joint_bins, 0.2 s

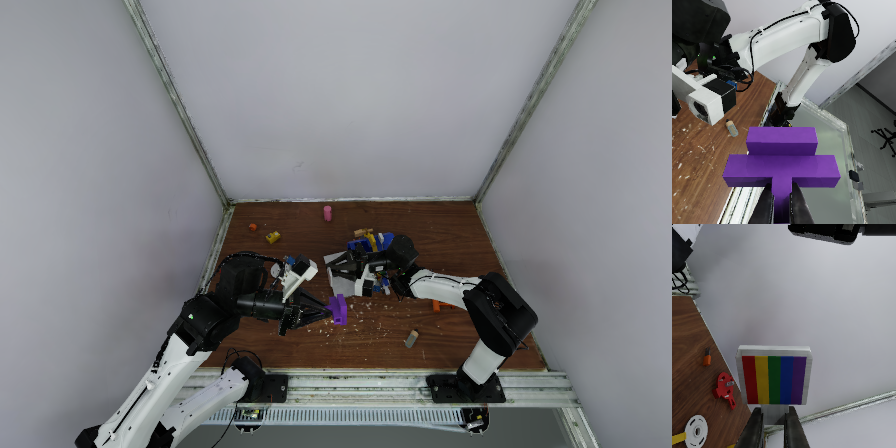R joints 37 99 53 57 -63 -60, 243 73 273, -20 98 7, 36 0 93, 15. L joints -34 45 65 -51 51 -8, 91 85 357, -1 -95 -33, -84 -17 52, 12. Camera -130 49 910, 64 2 -77, 0 -100 -2

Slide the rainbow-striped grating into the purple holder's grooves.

131 112 110 125 133 126 0 128 128 128 128 128 128 0
